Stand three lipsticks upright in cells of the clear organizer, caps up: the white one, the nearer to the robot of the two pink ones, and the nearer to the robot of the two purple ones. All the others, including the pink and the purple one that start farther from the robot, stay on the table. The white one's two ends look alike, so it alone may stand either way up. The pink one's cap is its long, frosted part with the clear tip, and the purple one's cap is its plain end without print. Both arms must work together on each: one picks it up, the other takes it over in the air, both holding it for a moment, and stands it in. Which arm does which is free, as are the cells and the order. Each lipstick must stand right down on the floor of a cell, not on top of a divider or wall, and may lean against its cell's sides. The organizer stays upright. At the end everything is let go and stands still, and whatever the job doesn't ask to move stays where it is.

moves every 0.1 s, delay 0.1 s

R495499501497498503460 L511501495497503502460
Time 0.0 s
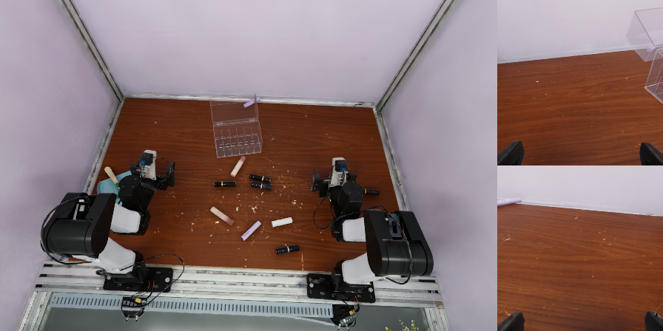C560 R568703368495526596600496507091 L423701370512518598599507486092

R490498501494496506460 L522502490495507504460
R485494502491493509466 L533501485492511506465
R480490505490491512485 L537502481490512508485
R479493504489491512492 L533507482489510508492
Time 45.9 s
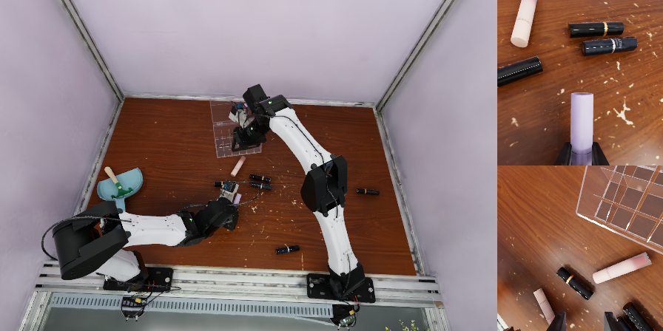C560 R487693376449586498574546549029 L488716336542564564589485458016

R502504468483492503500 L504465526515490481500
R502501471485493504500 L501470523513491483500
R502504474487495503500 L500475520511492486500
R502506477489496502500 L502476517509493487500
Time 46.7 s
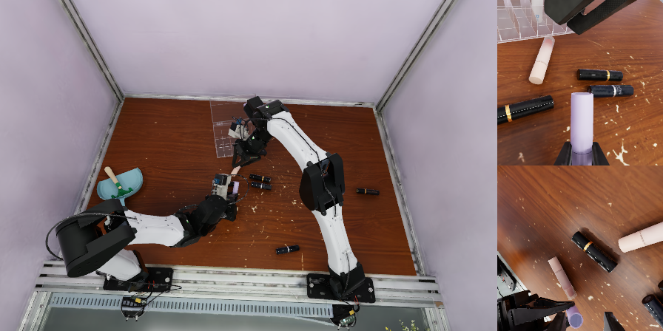C560 R488699364448581475570558541029 L488710343544548575590474464016

R498488487500497504500 L500482512507495491500
R498487490501498504500 L500483511506495492500
R498487493501498504500 L501483510506496492500
R498488493500498504500 L501482509506496493500
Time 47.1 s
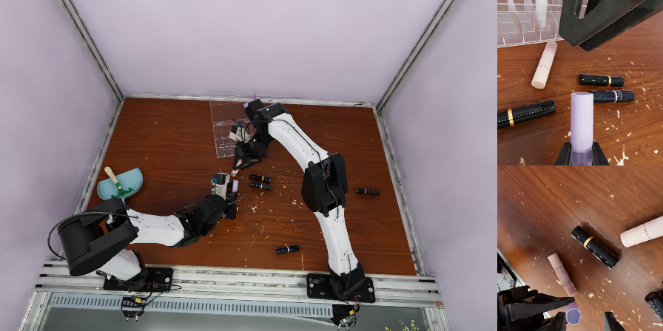C560 R489700362447581475570558541029 L488710344544546577590473465016

R498487494500498503500 L501483508505496493500
R498487493499498503500 L501484507505497494500
R499488493499498503500 L502485507505497494500
R498488493499498503500 L502485507505497494500
R498488493500498503500 L502485507505497494500
R499488493499498503500 L501484507505497494500
R499488493499498503500 L501484507505497494500
R499488493499498503500 L502484507505497494500
R499488493499498502500 L501484507505497494500
R499488493499498502500 L501484507505497494500
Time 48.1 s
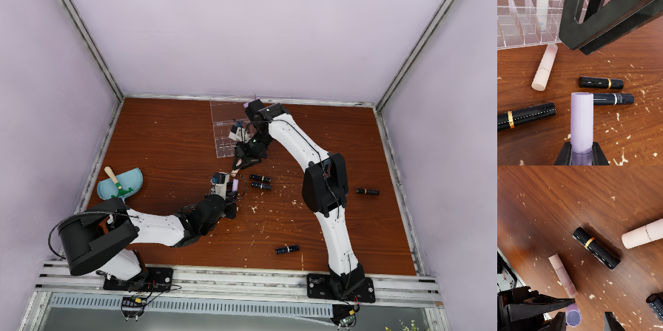C560 R488700362446581475569559542029 L488709345544546577590472465016

R499488493500498502500 L501484507505497494500
R499488494500498503500 L501485507505497494500
R499488494500498503500 L501484507505497494500
R499488493499498502500 L501486506504497495500
R499488493499498502500 L501488505504498495500
R499488493500498502500 L501488505504498495500
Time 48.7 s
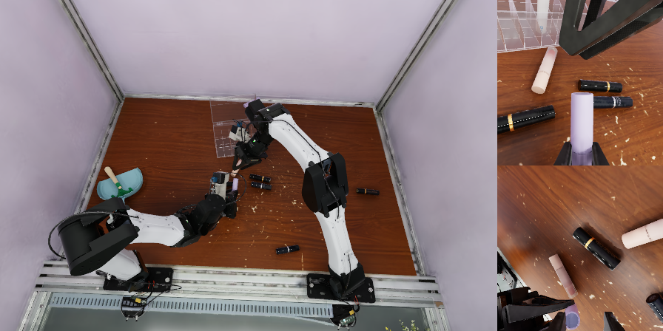C560 R488700362446581475569559542029 L488709345544544578590471466016

R499488494500498503500 L501488505503498495500
R499488494500498503500 L501489505503498496500
R499488493500498502500 L501489505503498496500
R499488493499498502500 L501489505503498496500
R499488493499498502500 L501489505503498496500
R499488493500498502500 L501489505503498496500
R499488494500498503500 L501489505503498496500
R499488494500498503500 L502489504503498496500
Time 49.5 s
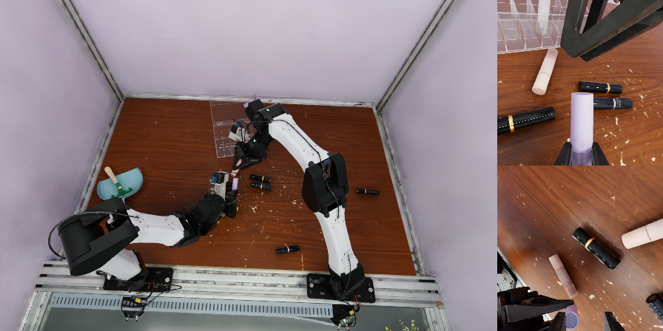C560 R488700362446581475569559542029 L488708345544543579589471466016

R499488493499498502500 L502490503503499497500
R499488493499498502500 L502492502502499497500
R499488493499498502500 L502494502
R499488494500498503500 L502494501
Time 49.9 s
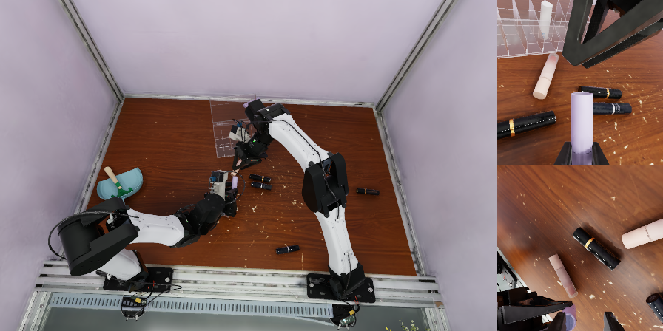C560 R488700362446581475569559542029 L488707346544542580589470467016

R499488494500498503500 L502495501
R499488494500498502500 L502496501
R499489494 L502495501
R499489495 L502496501
R497491490500498502514 L502496501
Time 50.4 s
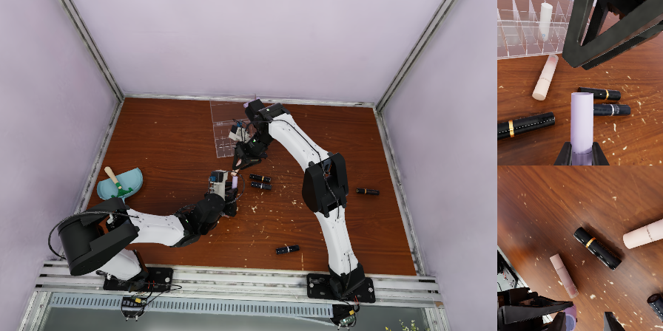C560 R488699362446580475569559541029 L488707346544541580589469467016

R494492486500498502514 L502496501
R494495483500498502508 L502496501
R494497483 L502496501
R496497488 L502496501
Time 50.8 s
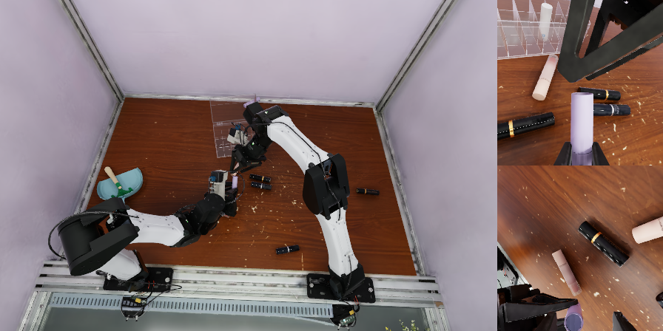C560 R487700359447580473568559542042 L488707346544541580589469467016

R498498491 L502496501
R498498493 L502497500
R498498491 L502497500
R497497492 L502497500
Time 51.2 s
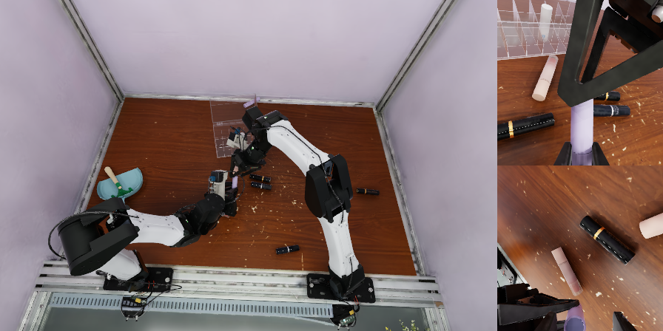C560 R487702356447580473568560542042 L488707346544541580589469467016

R497497492 L502497500
R498497492 L502497500
R498496492 L502497500
R498494494 L502497500
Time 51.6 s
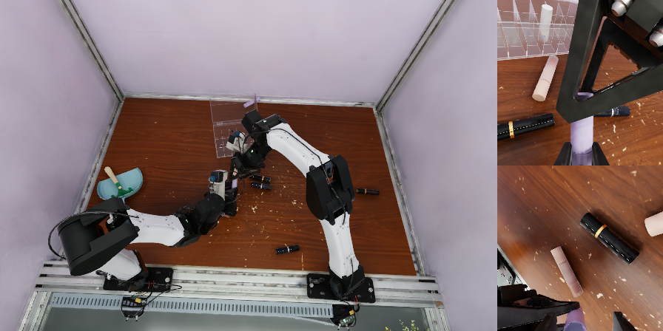C560 R487703354446580473568560542042 L488706346544541580589469467016

R498493496 L502497500
R499493496 L502497500
R500493496 L502497500
R500493496 L502497500
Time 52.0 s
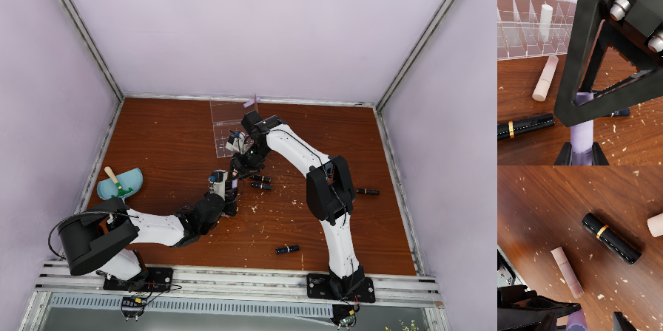C560 R486703354446580474568560543042 L488706346544540580589469467016

R500494496 L501498500
R500494496
R500494496
R500493496
R500494495
R500494495
R500495496
R500496496
R500496496
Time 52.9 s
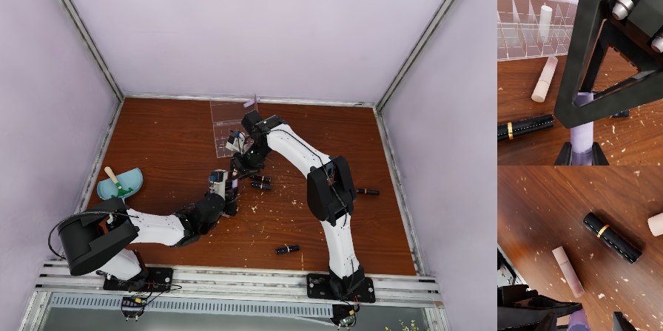C560 R486703354446580474568560543042 L488706346544540580589469467016

R500496496
R500496497
R500495497
R499496497
R500496497
R500496497
R500496497
R500496497
R500497497
R500497497
R500499498
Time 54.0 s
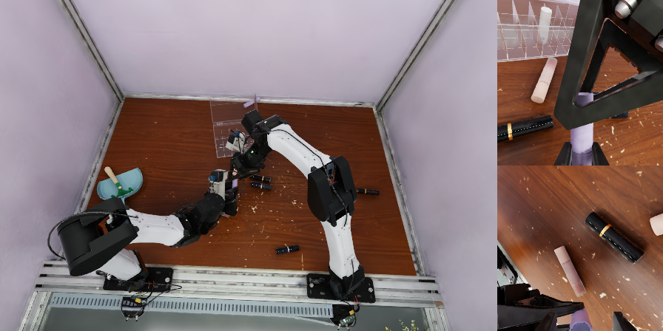C560 R486702354445580474567560543042 L488706347544540581589468467016

R500500498
R500500498
R500500498
R500500498499500500495
R500500498499500500495
R500500499499500500492
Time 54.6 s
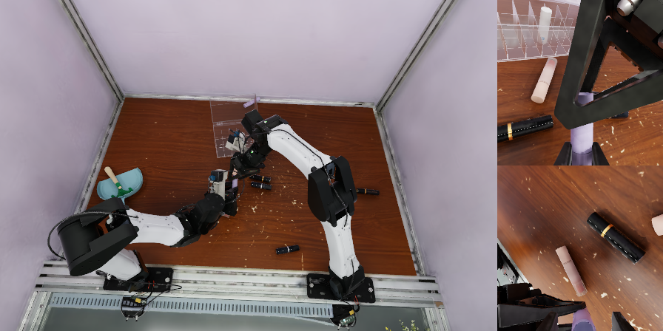C560 R486701354445579474567560543039 L488706347544540581589468467016

R500500499500500500492
R500500499500500500492
R500500499500500500492
R500500499500500500492
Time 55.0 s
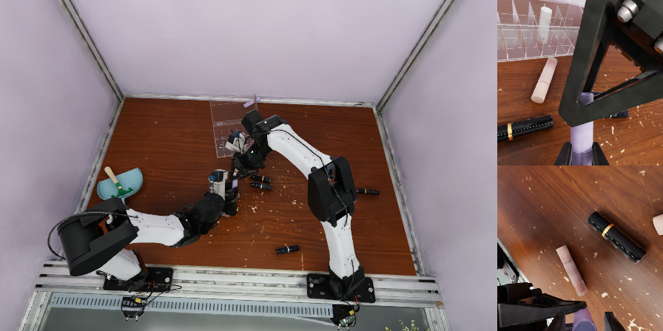C560 R486701353445579474567561543028 L488706347544540581589468467016

R501500499500500500492
R501500500500500500492
R500500500500500500492
R500500500500500500492
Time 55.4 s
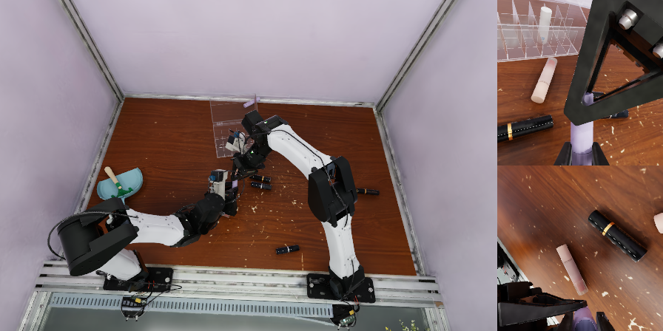C560 R486701353445579474567561543016 L488706347544540581589468467016

R500501501500500499493
R500501500500500499495
R500500501500500500495
R500500501500500500506
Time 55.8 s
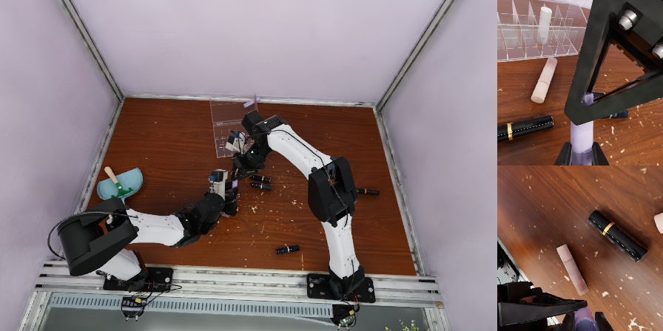C560 R486701353445579474567561543015 L488706347544540581589468467016

hold
hold
hold
hold
L500500500500500501522
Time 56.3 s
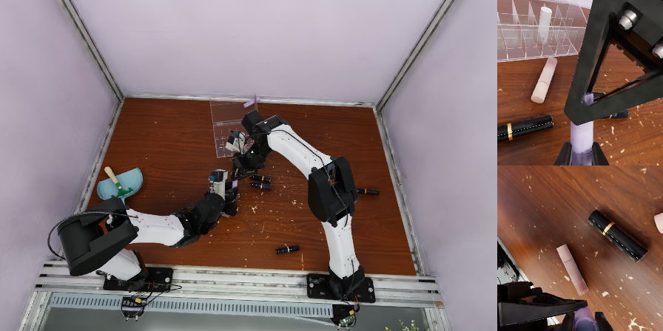C560 R486701353445579474567561543015 L488706347544540581589468467016

L500500500500500501522
L500500500500500500514
hold
hold
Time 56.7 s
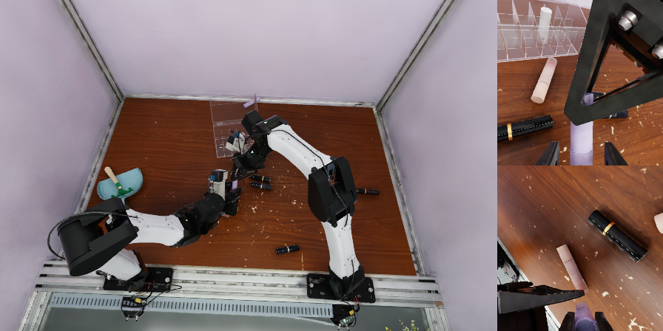C560 R486701353445579474567561543015 L488706347544540581589468467037

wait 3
R500492512 L494496490
R500484522501501500500 L489491479498499500500
R497483533508502498500 L486493478492494501500
R498491536512503496500 L486500482486489502500
R501503529510503494500 L489511489485490504500
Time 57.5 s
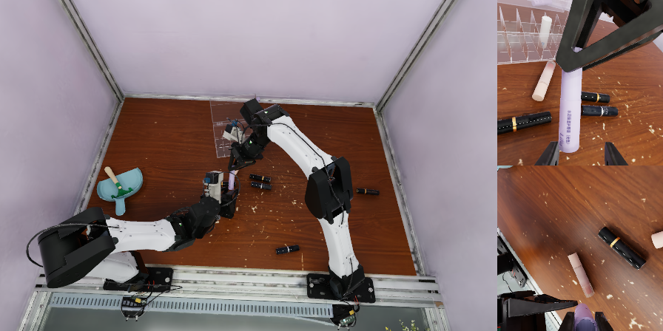C560 R483692359442579479565560546015 L486700342545539581588464469037

R500506531513505493500 L488515493482487505500
R499507534516506492500 L486515493480485505500
R496504541520508492500 L487511492478483503500
R493500548524508493500 L486509491477481503500
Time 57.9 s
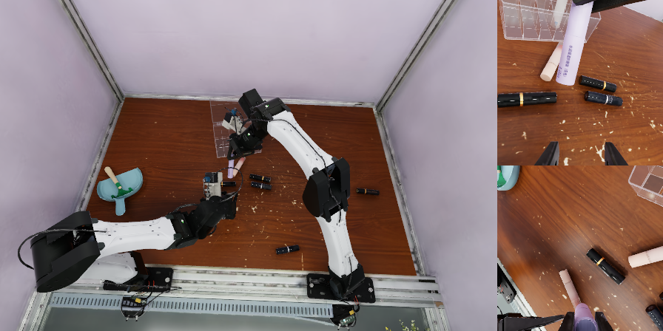C560 R483688368444583492568551552015 L486701339537552577590461483037

R490499550526509493500 L483512490476480504500
R489499551526509493500 L482514489475480505500
R489499552526509493500 L481519488474481506500
R489497554527509494500 L481521486473482506500
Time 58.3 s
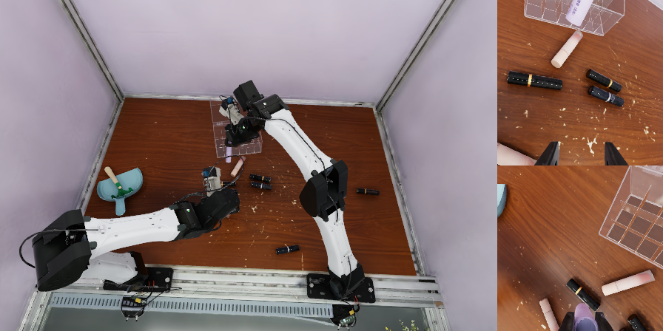C560 R480684379448584515573535559015 L486699338527566571590456506037

R490498554527510494500 L481520485473482506500
R490497554528510494500 L480518486473481506500
R490503551527509494500 L480517486473481506500
R491509548525508495500 L480516485473481506500
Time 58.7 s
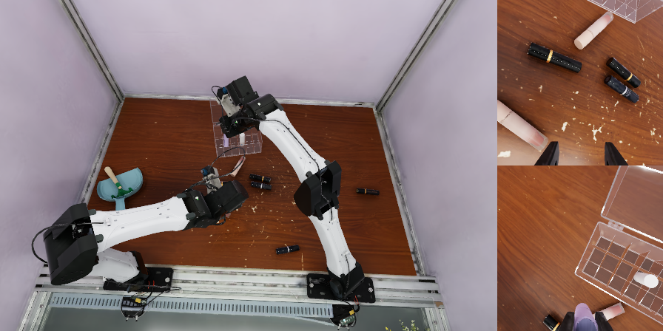C560 R478681391454581537578517560015 L485700336517580557587460530037

R493519540520507496500 L480516484473482506500
R496529533516506496500 L481514483473482506500
R497527525512505497500 L481514483473482506500
R497516520510504499500 L481513482472482506500
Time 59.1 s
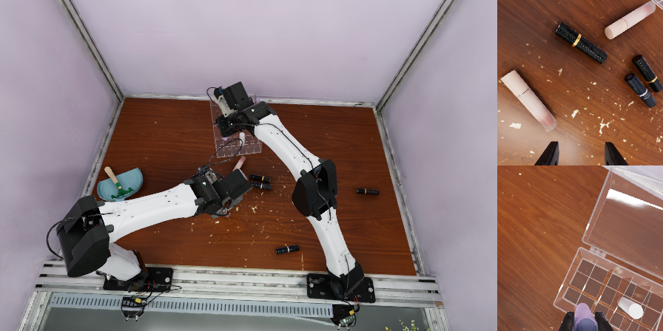C560 R476688399459577549581506559015 L483701334509591541580469551037

R496501517510503501500 L481514482472481506500
R497497514509503501500 L481514481472482506500
R499499511507502500500 L482515480474483506500
R500499509506502500500 L483516480476485506500
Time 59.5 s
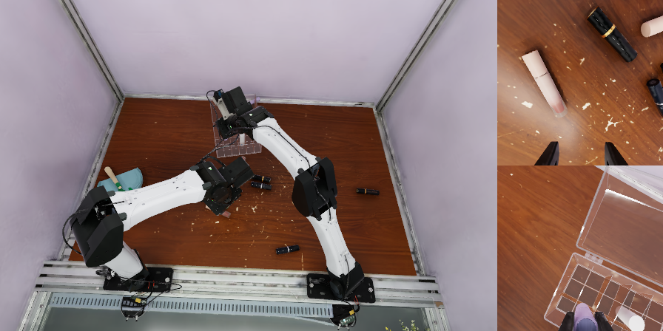C560 R476690401459575552581504558015 L482703332505598521570481569037

R500498509506502500500 L485516482480488506500
R500498508505503500500 L486516485483491506500
R500497508505503500500 L487515487486492506500
R500497508505503500500 L488511489489494506500
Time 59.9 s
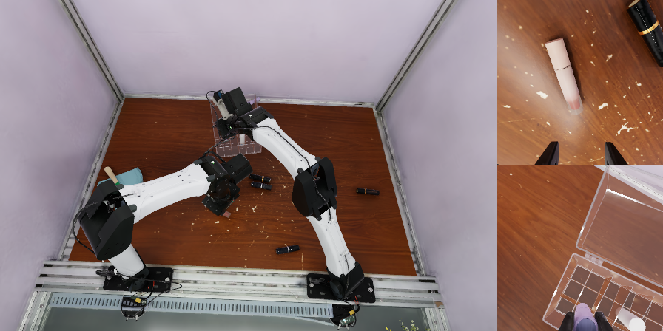C560 R475691401459575552581504558015 L481706330503600507562492578037

R500496508505503500500 L489511490491496506500
R500496508505503500500 L488512491492496506500
R500496508505503500500 L487513492492497507500
R500496508505503500500 L487513492493497507500
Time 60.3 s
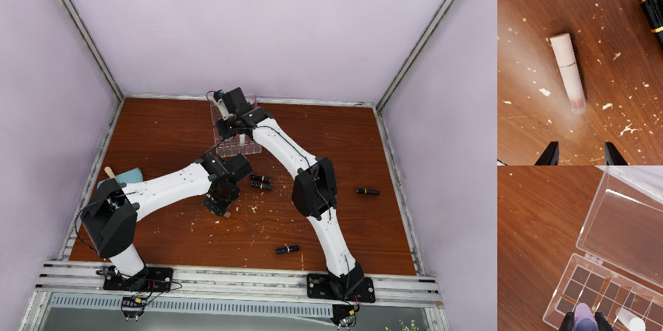C560 R475691401459575552581504558015 L481707329504600504560494579037

R500497508505503500500 L487512493493498507500
R500497507505502500500 L487511492494498507500
R500498505503501500500 L487510492494498507500
R501500503 L487510492494498507500
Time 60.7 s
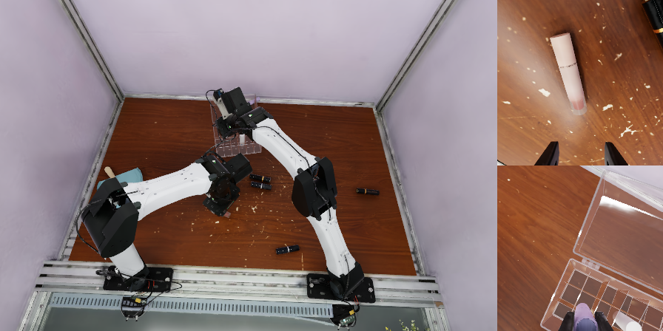C560 R475690402460573555582502557015 L481707329504600503560495580037

R501500503 L486510492494498507500
R501500503 L486510492494498507500
R501500503 L486510492494498507500
R501500503 L486510492493498507500
R501500503 L486510492493498507500
R501500503 L487510492494498507500
R501500503 L488508491495499506500
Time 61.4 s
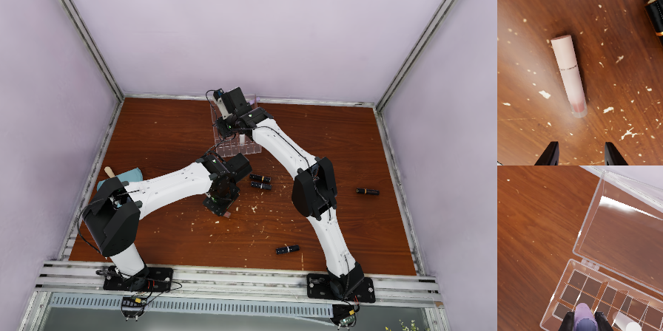C560 R475690402460573555582502557015 L481708329503600503560496580037

R501500503 L488507491495499506500
R501500503 L489507492495499506500
R501500503 L490506493495499506500
R501500502 L490505493495499506500
